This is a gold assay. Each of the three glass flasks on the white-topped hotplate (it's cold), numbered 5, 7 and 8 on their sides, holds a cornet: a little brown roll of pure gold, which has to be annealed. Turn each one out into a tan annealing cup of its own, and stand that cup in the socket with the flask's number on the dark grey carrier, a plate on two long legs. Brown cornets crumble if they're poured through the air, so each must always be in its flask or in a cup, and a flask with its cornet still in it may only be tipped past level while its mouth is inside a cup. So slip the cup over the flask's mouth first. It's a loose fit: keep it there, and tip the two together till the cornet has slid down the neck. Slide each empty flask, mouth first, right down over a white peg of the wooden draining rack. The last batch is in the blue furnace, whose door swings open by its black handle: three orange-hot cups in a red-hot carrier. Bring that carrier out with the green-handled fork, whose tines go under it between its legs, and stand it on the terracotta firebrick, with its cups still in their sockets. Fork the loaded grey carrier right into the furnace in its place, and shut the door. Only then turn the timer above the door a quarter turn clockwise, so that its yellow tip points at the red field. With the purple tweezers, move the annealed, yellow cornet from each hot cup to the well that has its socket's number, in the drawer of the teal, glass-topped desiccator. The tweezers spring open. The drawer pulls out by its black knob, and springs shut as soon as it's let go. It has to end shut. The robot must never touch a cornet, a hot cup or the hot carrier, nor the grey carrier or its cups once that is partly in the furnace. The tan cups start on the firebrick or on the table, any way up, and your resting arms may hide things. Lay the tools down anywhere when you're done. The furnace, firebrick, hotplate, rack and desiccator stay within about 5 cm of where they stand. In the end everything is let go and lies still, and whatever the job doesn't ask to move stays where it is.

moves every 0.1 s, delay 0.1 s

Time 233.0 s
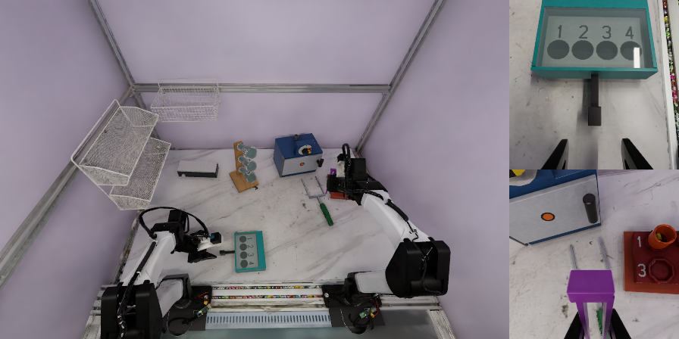C551 R583678383493575565600508501020 L466704316565575508511501401042

R529457532536499495500
R530455529536499493500
R529459528532498493500
R528462529529498492500
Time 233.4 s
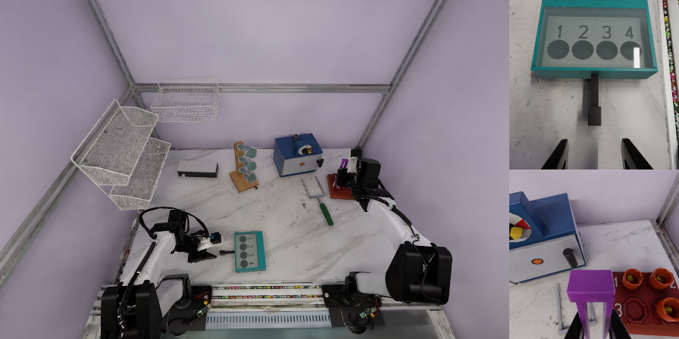C551 R595668392498551586600505499020 L466704316565575508511501401042

R528472534523497493500
R528488538516497494500
R527503540510497496500
R526502541510496497500
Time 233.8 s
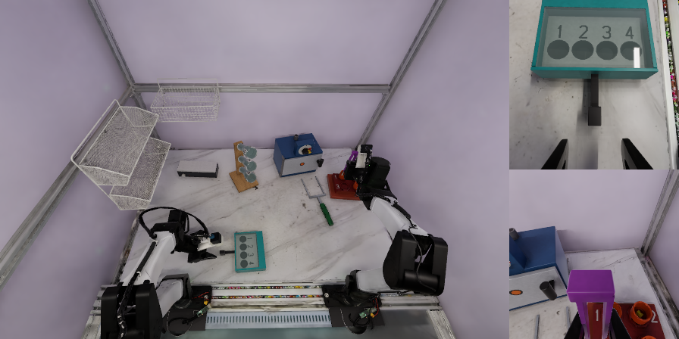C551 R603664399502537593600501498020 L466704316565575508511501401042

R519500532511496497500
R513503523510496497500
R505502514509496497500
R502502510508496497500
